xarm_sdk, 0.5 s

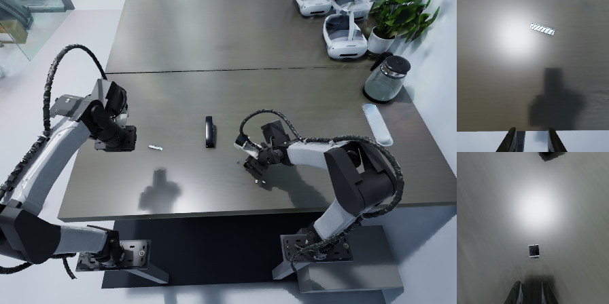R 293 -118 30, 26 53 -81, 86 -51 -5, 19. L 265 252 200, 26 -1 -96, -1 -100 0, 28. Camera -150 -26 833, 52 -2 -85, -4 -100 1
right.set_servo_cartesian([293.3, -117.6, 29.9, -176.4, -35.9, 57.5])
right.set_gripper_position(175)
left.set_servo_cartesian([265.0, 252.1, 199.9, 179.8, -15.2, -0.4])
left.set_gripper_position(253)

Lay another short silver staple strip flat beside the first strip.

right.set_servo_cartesian([306.3, -104.7, 38.3, -178.7, -56.0, 63.5])
right.set_gripper_position(187)
left.set_gripper_position(248)
